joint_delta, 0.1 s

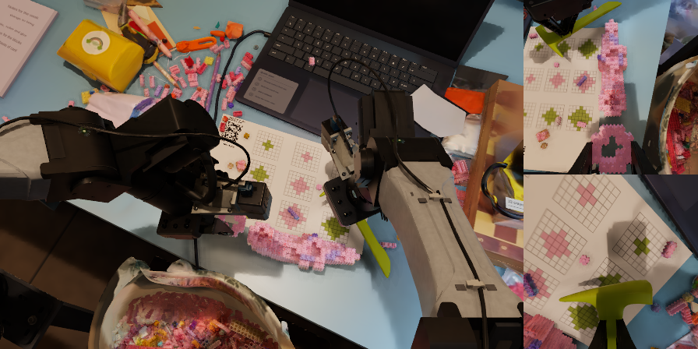R joints 26 113 81 -48 -3 -24, 361 -128 41, 13 12 -98, 76 -65 2, 9. L joints -44 88 60 -31 17 27, 236 16 113, 15 -55 -82, -97 -26 -1, 35. Camera 87 -107 736, 34 16 -93, 43 -90 0

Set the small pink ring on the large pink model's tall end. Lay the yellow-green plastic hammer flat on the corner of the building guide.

R504525484504498495494 L497515501508498492494
